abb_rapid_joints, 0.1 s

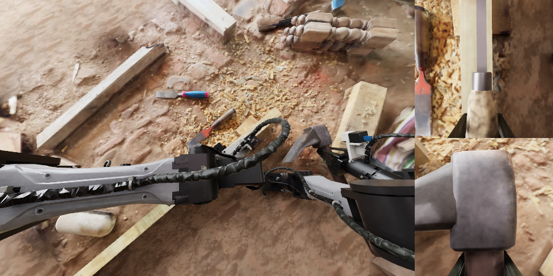R joints -82 73 38 -66 -40 -103, 126 -433 84, 61 23 -76, 31 -95 -4, 34. L joints -83 96 75 -49 -16 -31, 88 -62 131, 30 -30 -90, -75 -66 -3, 30. Camera 48 -3 568, 23 3 -97, 4 -100 -2
T_ROB_R: MoveAbsJ [-82.1,72.5,38.0,-66.1,-39.5,-102.8], vmax, fine, tool0;
T_ROB_R: g_MoveTo 34.4;
T_ROB_L: MoveAbsJ [-83.3,95.7,74.7,-48.5,-15.6,-31.3], vmax, fine, tool0;
T_ROB_L: g_MoveTo 30.4;

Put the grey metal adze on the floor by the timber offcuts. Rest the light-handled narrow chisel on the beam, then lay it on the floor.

T_ROB_R: MoveAbsJ [-81.9,74.3,34.8,-60.3,-42.7,-102.1], vmax, fine, tool0;
T_ROB_R: g_MoveTo 0.0;
T_ROB_L: MoveAbsJ [-90.2,94.5,80.5,-56.1,-17.3,-38.1], vmax, fine, tool0;
T_ROB_L: g_MoveTo 0.0;
